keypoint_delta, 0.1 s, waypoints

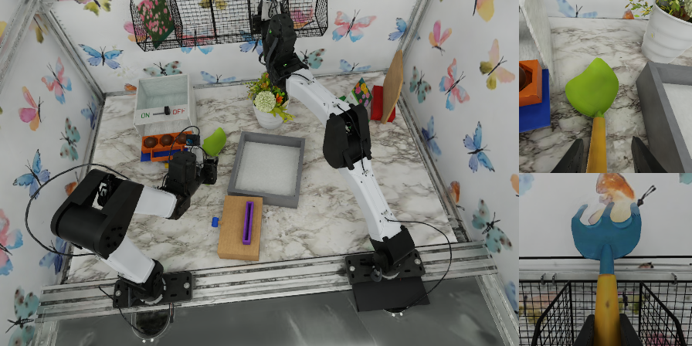R 12 483 844, -8 -28 96, 100 0 8, 23. L -177 785 510, 23 48 85, 97 -15 -18, 44. Camera 860, -2 86 51, 100 3 0

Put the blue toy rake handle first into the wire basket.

R501506502519507503473507500 L501488504506492503498494506
